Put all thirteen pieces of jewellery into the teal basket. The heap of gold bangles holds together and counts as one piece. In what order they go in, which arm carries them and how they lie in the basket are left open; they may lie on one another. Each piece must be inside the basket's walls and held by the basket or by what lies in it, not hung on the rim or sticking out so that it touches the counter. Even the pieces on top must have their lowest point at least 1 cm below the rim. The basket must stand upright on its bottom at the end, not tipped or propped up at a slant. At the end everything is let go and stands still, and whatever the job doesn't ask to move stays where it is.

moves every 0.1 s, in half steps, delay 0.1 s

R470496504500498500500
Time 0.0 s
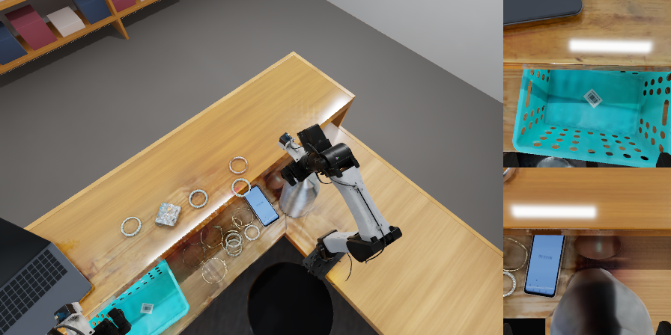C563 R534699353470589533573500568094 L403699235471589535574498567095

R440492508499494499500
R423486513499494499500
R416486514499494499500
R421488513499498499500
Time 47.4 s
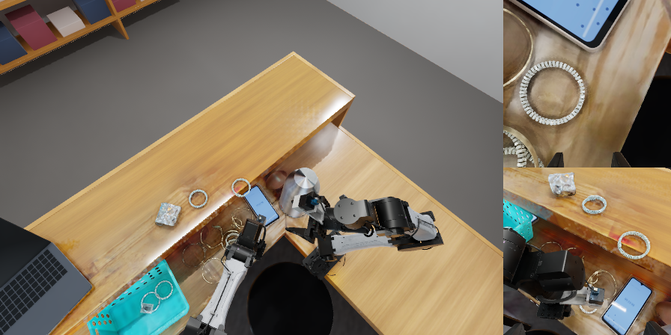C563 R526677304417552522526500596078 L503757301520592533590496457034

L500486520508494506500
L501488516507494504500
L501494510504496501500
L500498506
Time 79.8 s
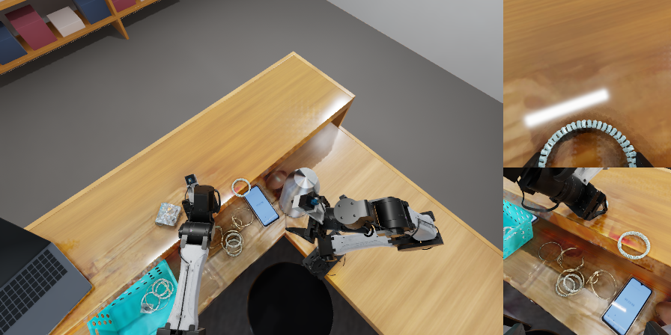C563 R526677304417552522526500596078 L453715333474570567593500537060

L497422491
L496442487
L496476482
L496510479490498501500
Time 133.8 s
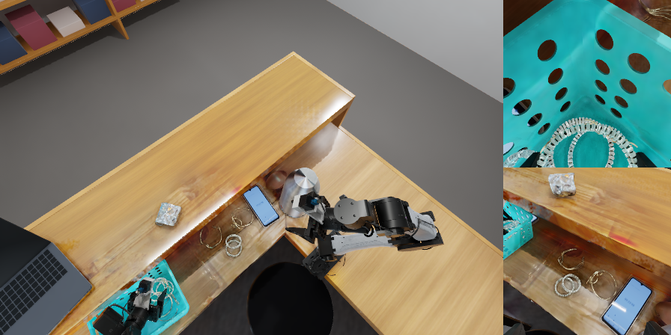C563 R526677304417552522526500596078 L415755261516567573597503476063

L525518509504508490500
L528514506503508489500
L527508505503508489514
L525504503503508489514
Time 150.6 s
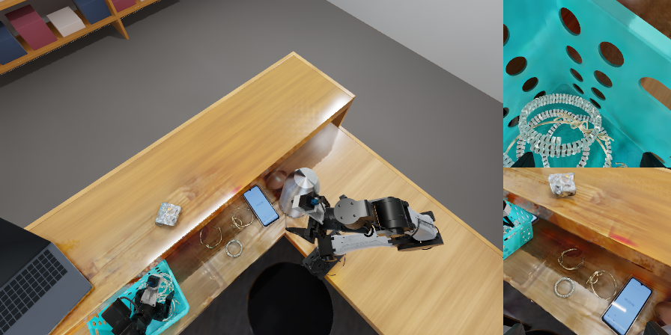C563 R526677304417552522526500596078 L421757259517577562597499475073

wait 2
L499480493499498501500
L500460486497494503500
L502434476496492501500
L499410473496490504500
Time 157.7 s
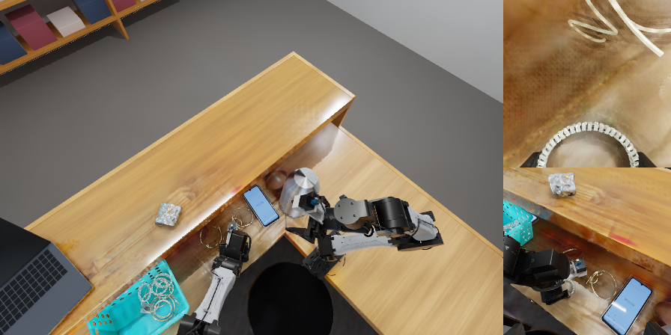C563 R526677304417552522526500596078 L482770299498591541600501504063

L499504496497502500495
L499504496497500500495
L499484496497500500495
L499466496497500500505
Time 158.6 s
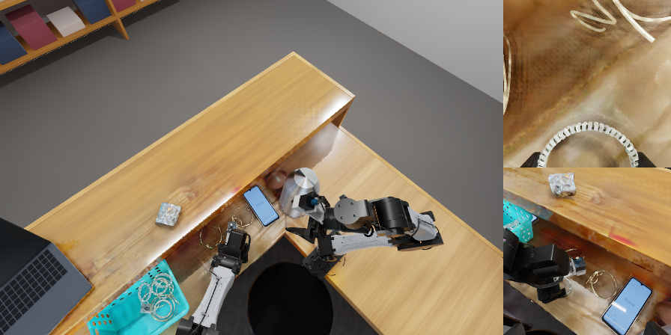C563 R526677304417552522526500596078 L482766296498593536600501503063

L503454511510500499500
L503456514510498499500
L504454518511498497500
L504456518510498499500
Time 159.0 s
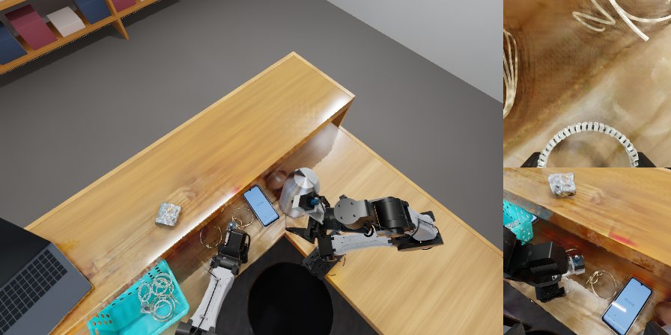C563 R526677304417552522526500596078 L482764296498593536600501503063

L504466516510498499500
L501482507
hold
L499506499
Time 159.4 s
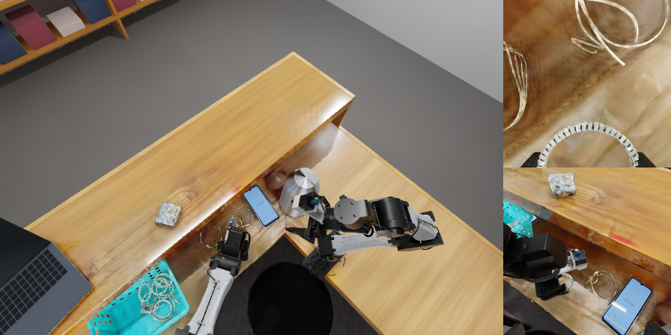C563 R526677304417552522526500596078 L482759298499591541600499503063

L499508499
L499508499
L500508497
L500508497
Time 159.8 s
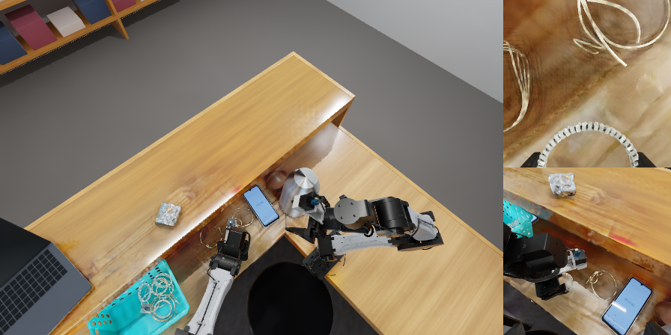C563 R526677304417552522526500596078 L482758298499591541600500503063

L500508497
L499508499
L499508499
L500508497
L482476484501504501500
L462444470503508500500
L447426457506510500500
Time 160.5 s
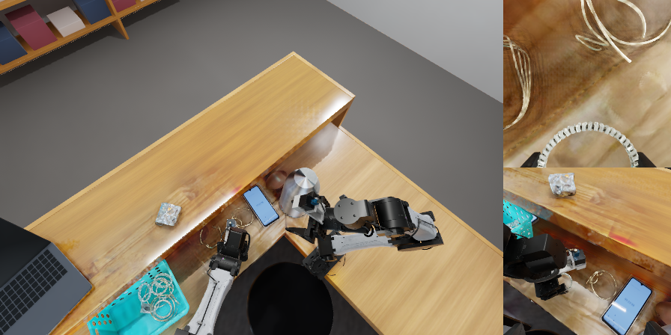C563 R526677304417552522526500596078 L481759297498592540600501504063

L437418452508512500500
L438434448506514500500
L461466457500514500500
L461478454497516500500
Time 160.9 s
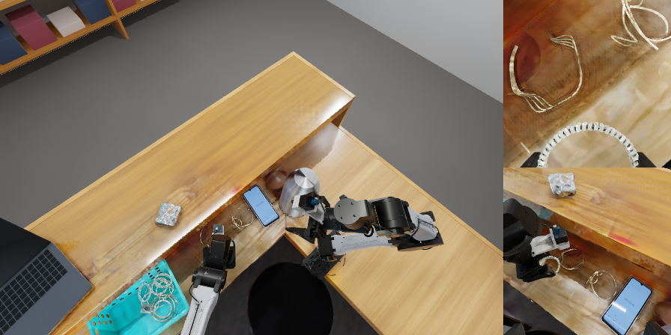C563 R526677304417552522526500596078 L470747291497589546600502503063

L460476450499516499500
L446466441499516499500
L461466457501514499500
L464466460503516497500
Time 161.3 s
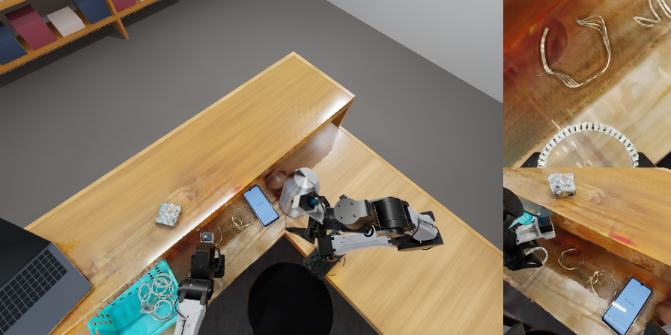C563 R526677304417552522526500596078 L461743284497589546600502501063

L464474451500518497500
L450474440500518497500
L464474454501516499500
L468474456503518497500
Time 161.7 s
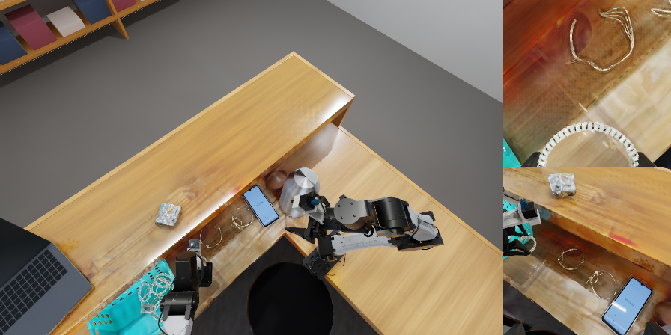C563 R526677304417552522526500596078 L452739278498588548600503499063

L465478453501520496500
L451478441501520496500
L468478453501518496500
L475482454503522497500
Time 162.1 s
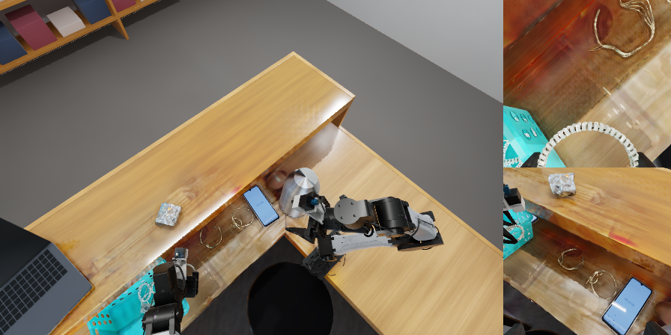C563 R526677304417552522526500596078 L443735271498587549600504497063

L472490452503522494500
L456492443504522496500
L471492456504520496500
L477498459506524494500
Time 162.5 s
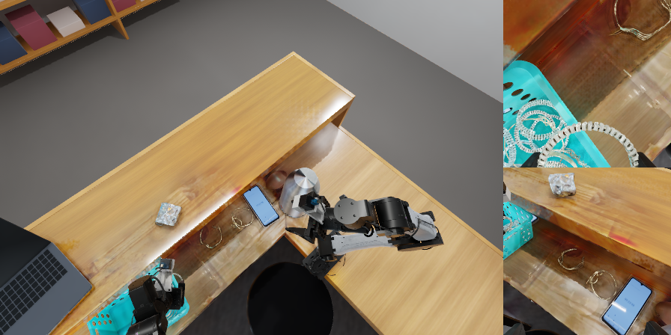C563 R526677304417552522526500596078 L433733263499587550600504495063

L474504459507526493500
L458510449509524494500
L476504464509522494500
L493526484509524494500
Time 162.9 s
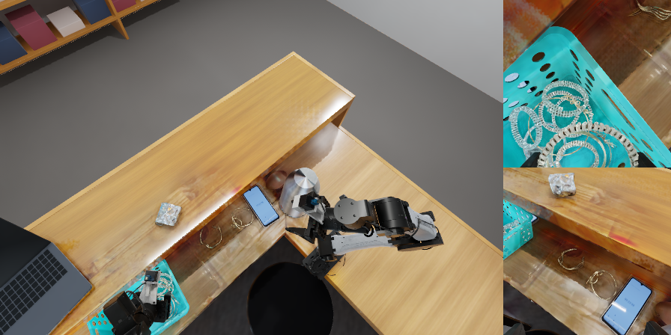C563 R526677304417552522526500596078 L424735255501586551600504492063

L497548497509526494500
L492566500509522492500
L490564513509516494500
L498550527511516497500
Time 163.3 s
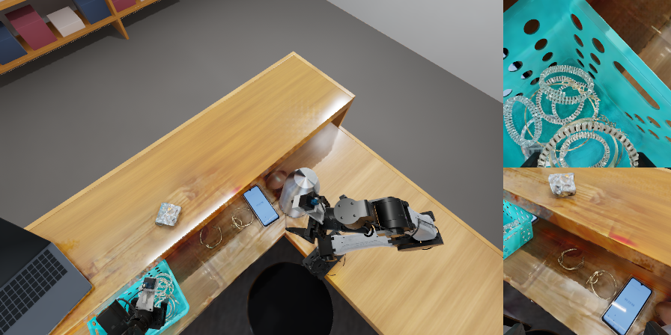C563 R526677304417552522526500596078 L421744251506587549599501486063

L502538534514514497500
L502528534513512496500
L505524531513510496500
L510518527510510496500
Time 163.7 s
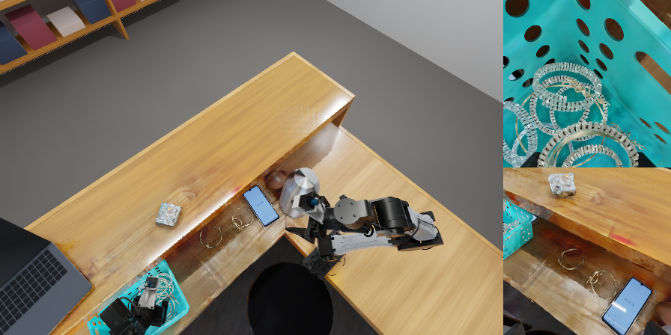C563 R526677304417552522526500596078 L420752253507587549599501484063

L511514523510510496500
L511512520509508494500
L511512517507508493500
L513514516506508492500
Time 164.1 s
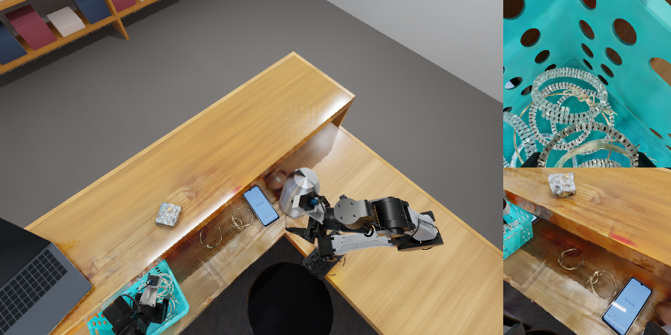C563 R526677304417552522526500596078 L419755255507586550599502483063

L515514516506508492500
L517512514506508492500
L517506512507508493514
L515500510507506493514
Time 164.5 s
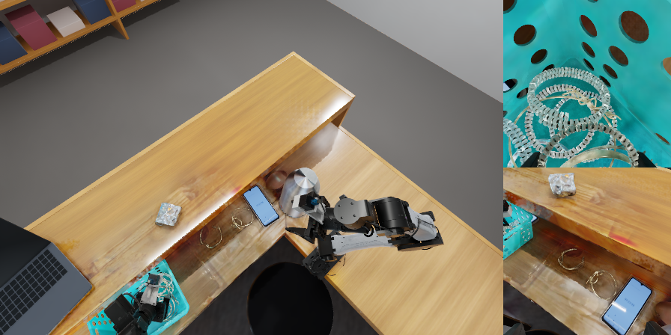C563 R526677304417552522526500596078 L419758256507586550598502483064

L515500510506506492510
L517498509506506492500
L517498509506508492500
L515498507504506493500
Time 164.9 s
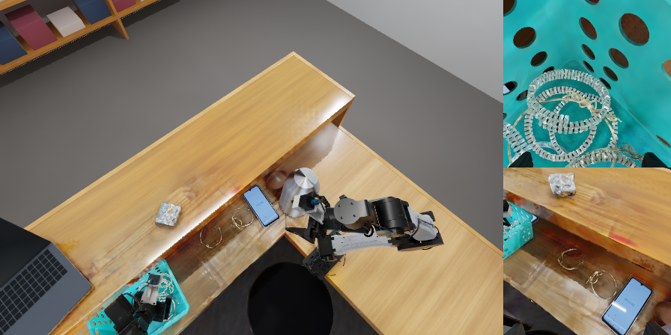C563 R526677304417552522526500596078 L419758256508586551598502482075

L511500506503504494500
L507500504
hold
hold
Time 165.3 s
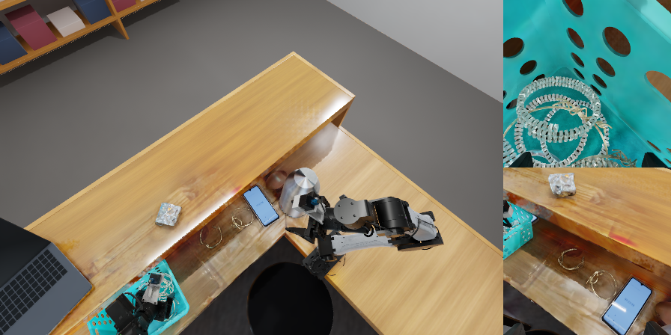C563 R526677304417552522526500596078 L421758257511585552598499480075

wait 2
L499478493501500501500
L500458489503498503500
L499432482504496504500
L497408480508494506500
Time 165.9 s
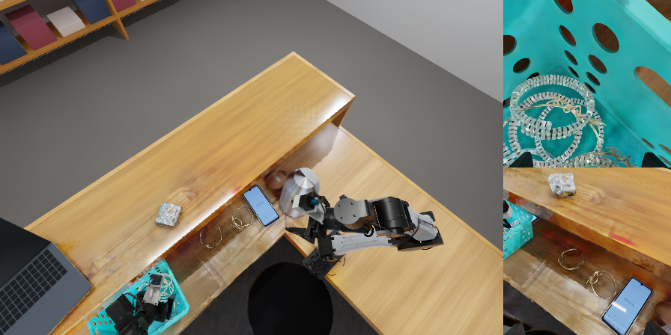C563 R526677304417552522526500596078 L422756256512585552598498480075

L496388479510494507500
L503384475508494503500
L517376486506494500500
L530370496504494499500
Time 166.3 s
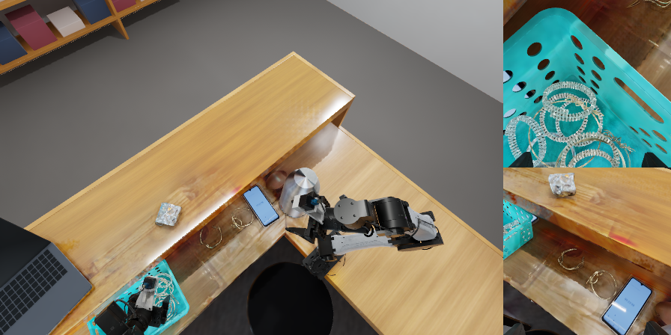C563 R526677304417552522526500596078 L421740255507582557598504482075

L541372513504494496500
L548376526503492494500
L538390544502488493510
L525400560499484493510
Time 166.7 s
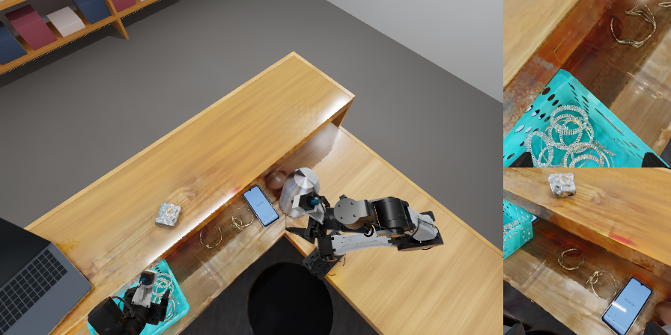C563 R526677304417552522526500596078 L427719260508578562598507479077

L505428568496482493512
L491448568494482494507
L484460563496482496500
L481460566497484497500
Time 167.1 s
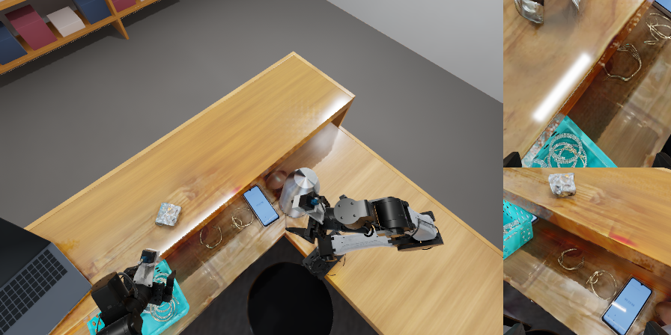C563 R526677304417552522526500596078 L430707273510577563598503480091

L481458569501486499500
L481458572501488499500
L481462575501488499500
L481466572501488499500
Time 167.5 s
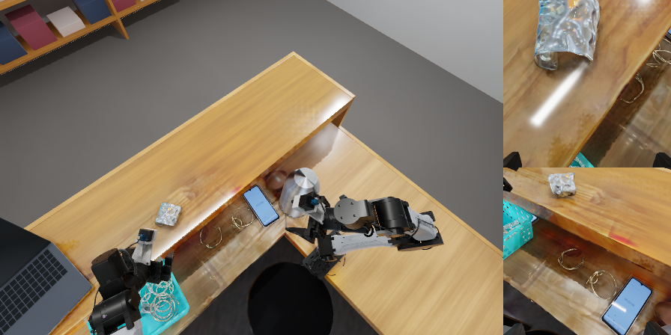C563 R526677304417552522526500596078 L429701286511576564598501481091

L484474563501488499500
L485480548500488500500
L487488538500490500500
L485494531501490501500
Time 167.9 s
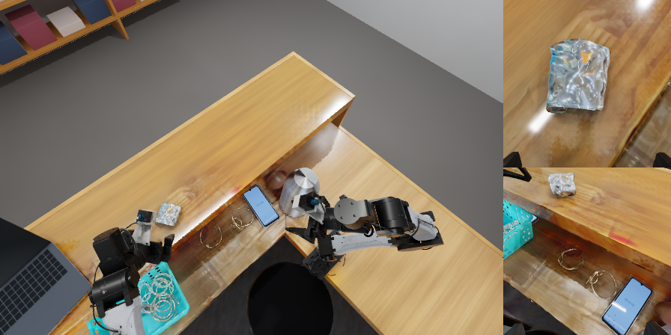C563 R526677304417552522526500596078 L429698297512575565598499482091

L486498525501490501500
L486498525501490501500
L484492527504490504500
L484488527504492504500
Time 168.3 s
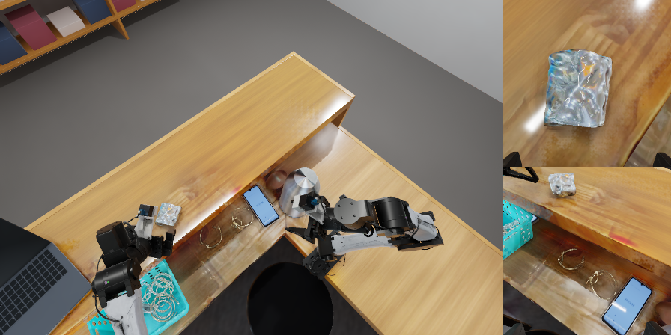C563 R526677304417552522526500596078 L429700300514576564598497482091

L483488525506492506500
L483488525506492506500
L484490521504490504500
L484488518504490504500
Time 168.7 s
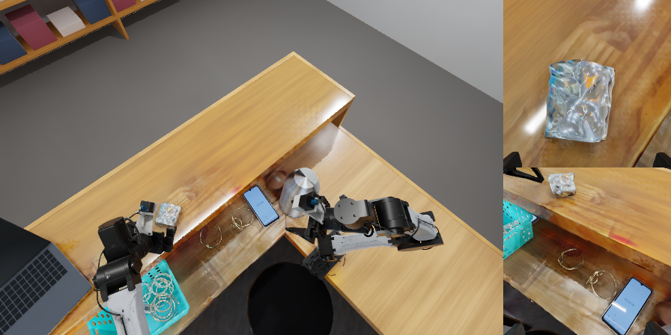C563 R526677304417552522526500596078 L429701303514576564598497482091

L483486514506490506500
L483484511506492506500
L483484508506492506500
L483486508506492506500
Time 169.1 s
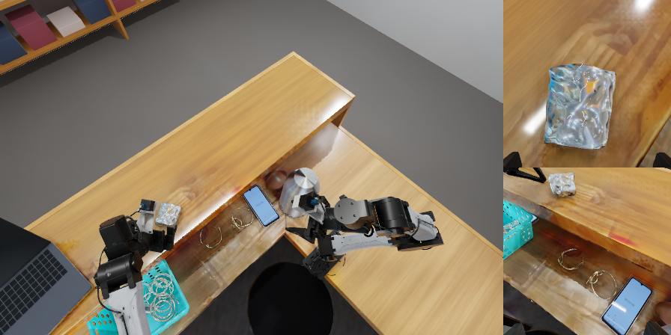C563 R526677304417552522526500596078 L429701304514576564598497483091

L483486508506492506500
L484486507504492504500
L489488505504494504500
L491492503
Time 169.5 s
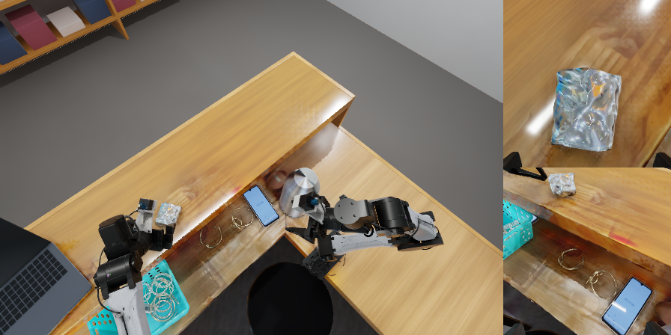C563 R526677304417552522526500596078 L428700305511575566599499485091

L496500501
hold
hold
hold
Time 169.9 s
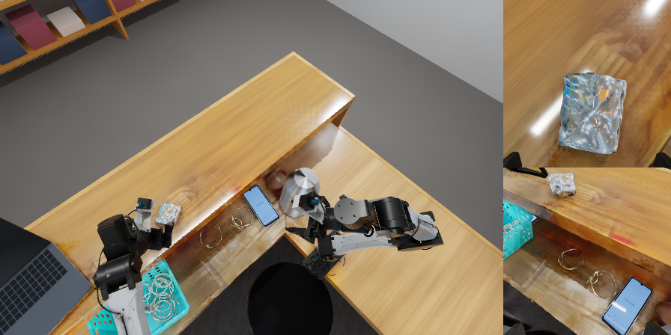C563 R526677304417552522526500596078 L427699305509574567599500487091

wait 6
L507522513499506499500
L510540527499512499500
L515558541499514499500
L519572551497516497500
L519562548499514499500
L516546543501510499500
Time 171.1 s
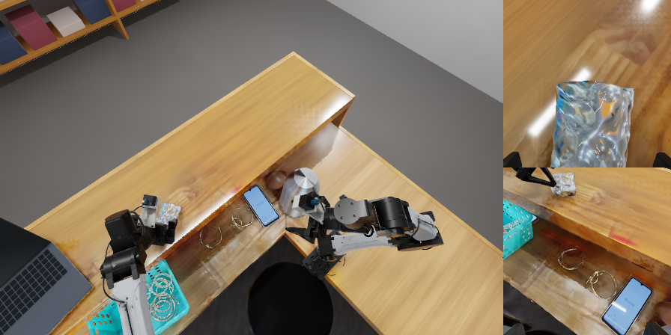C563 R526677304417552522526500596078 L428707310512575565599499483091

L512526530503508500500
L511518523503506500500
L508514514503506500495
L507514510500504500495
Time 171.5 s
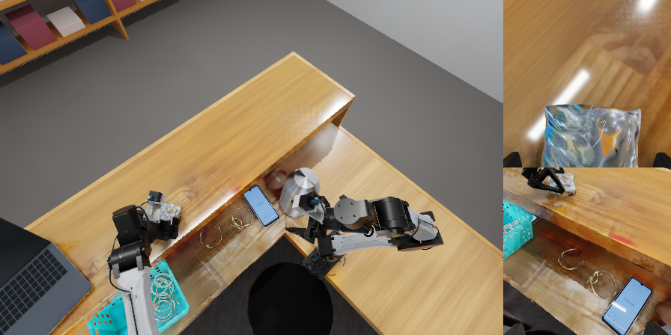C563 R526677304417552522526500596078 L429710314513575565598500481090

L508516506499504499490
L507514504499504499490
L507514504499504499490
L507514502499504499490
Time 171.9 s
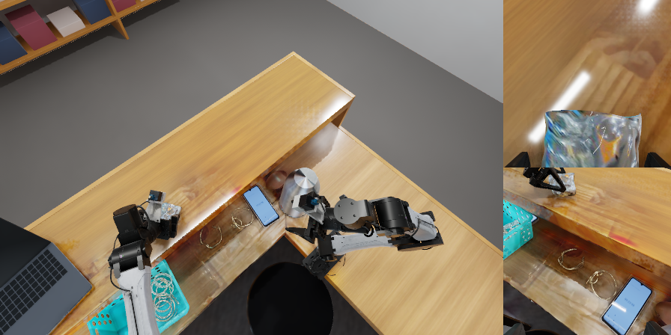C563 R526677304417552522526500596078 L429710315513574566598500481078

L507514502497504497490
L507510502499504499490
L504504501499502499490
L503504500499502499490
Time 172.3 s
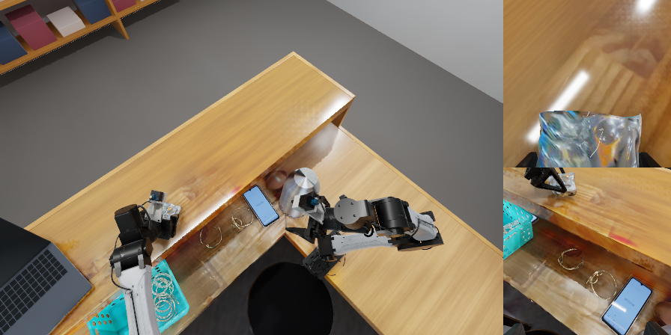C563 R526677304417552522526500596078 L429712315513574566598500480068

L503504500499502499495
L503504500499502499495
L501484499497500500495
L501466499497500500505
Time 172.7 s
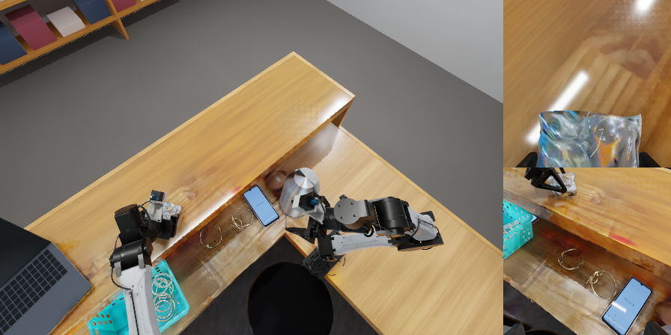C563 R526677304417552522526500596078 L430711316514574566598499479068

L500440497
L500416494
L500426489
L503454483
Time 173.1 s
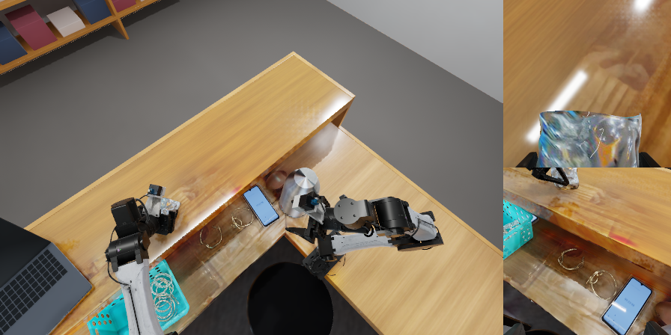C563 R526677304417552522526500596078 L429705318515574565598499479068

L503486477
L502492484
L499486490
L497482494
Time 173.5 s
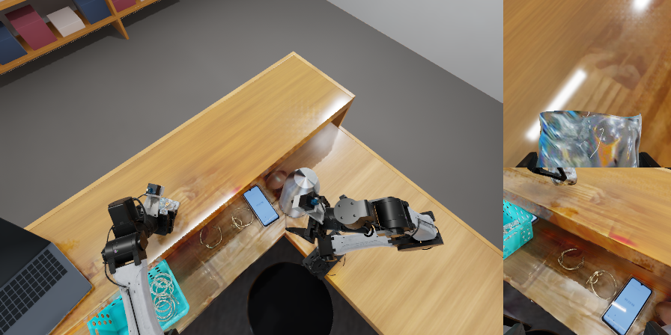C563 R526677304417552522526500596078 L430703316515576564598498479068

L497482494
L497482497
L497482497506498503500
L496482499506498503500
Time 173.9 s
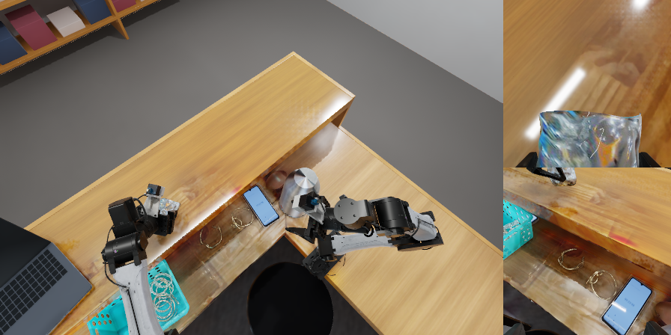C563 R526677304417552522526500596078 L430703316515576563598498479068

L497482497506498503500
L499482499
L499482499
L497486500
L497492500
hold
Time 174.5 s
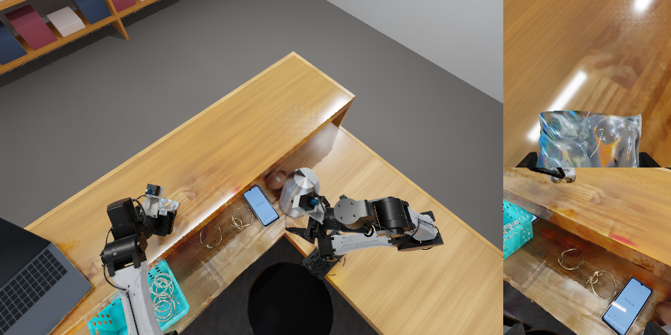C563 R526677304417552522526500596078 L430701316514575565598499479068

L499506501
L499508501
L500508500
L500508500
L500506500
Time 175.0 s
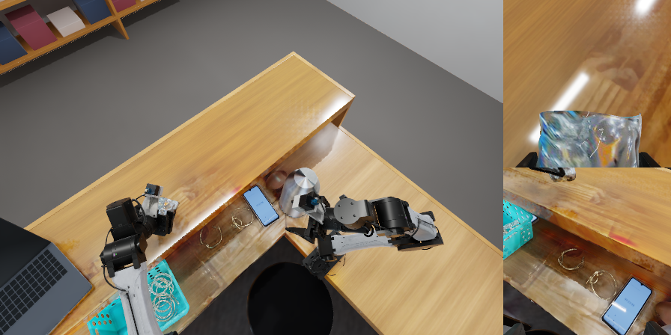C563 R526677304417552522526500596078 L430700316514574565598500479068

L500504500
L500504500
L500504500
L500504500
L499490473497500503500
L499476445494500506500
L499472436493500507500
L498474418496500510500
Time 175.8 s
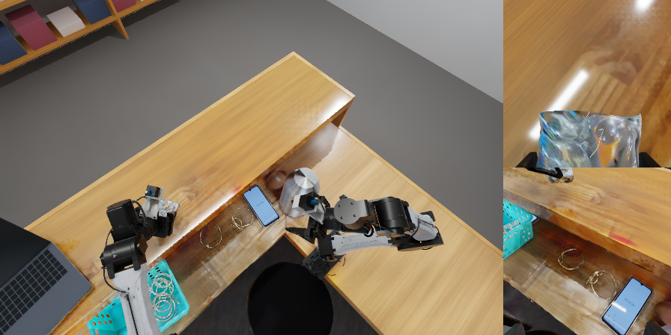C563 R526677304417552522526500596078 L430700313513576564598500480068

L494490408494498511500
L491508399491498511500
L490500435497500511500
L487502440500502511500
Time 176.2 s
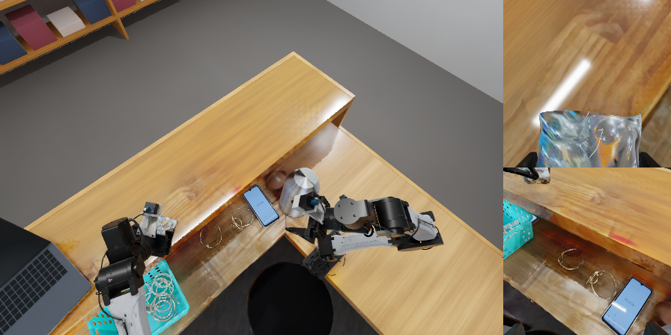C563 R526677304417552522526500596078 L431698298510579561598502481068

L488510436498502513500
L488520419496500513500
L490506440500500511500
L488500442501502513500
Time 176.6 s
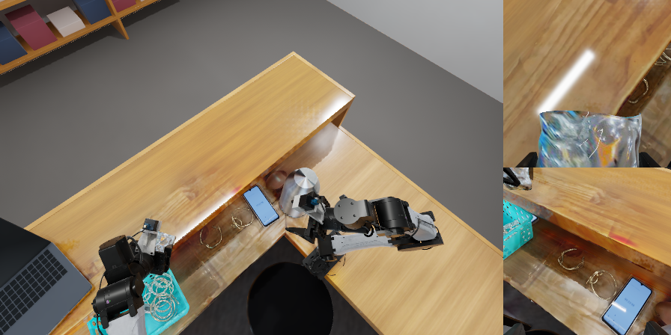C563 R526677304417552522526500596078 L431701287507581559598505482068

L487508438500502511500
L487522421494502511500
L491514439496502510500
L491514439497502511500
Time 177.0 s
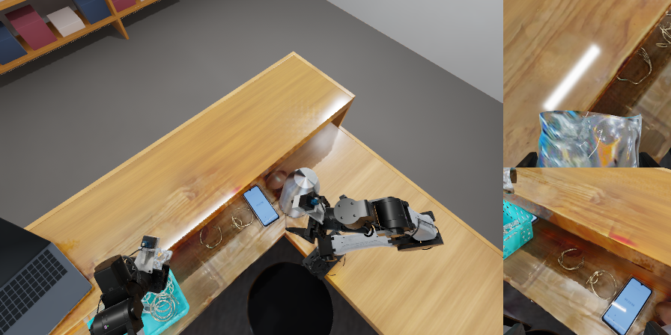C563 R526677304417552522526500596078 L429702276503581559598510482068

L490524435496502510500
L486538419491502508500
L488524442494502508500
L485532447494504508500
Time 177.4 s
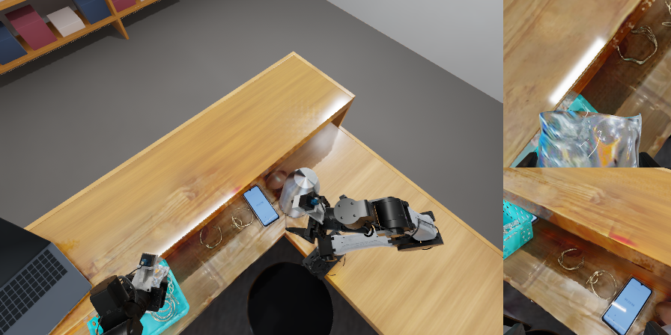C563 R526677304417552522526500596078 L428705265498582558598513484068

L481546446493504507500
L473562435490504507500
L481540457494506506500
L478538469497508508500
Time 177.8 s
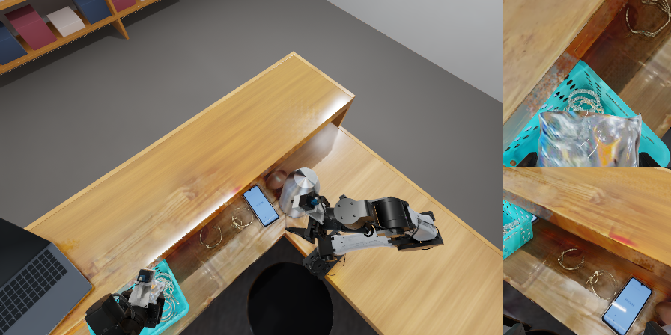C563 R526677304417552522526500596078 L424712255495584553598516485068

L472546471498508507500
L462564461496506507500
L475544474499508504500
L475542483500510506500
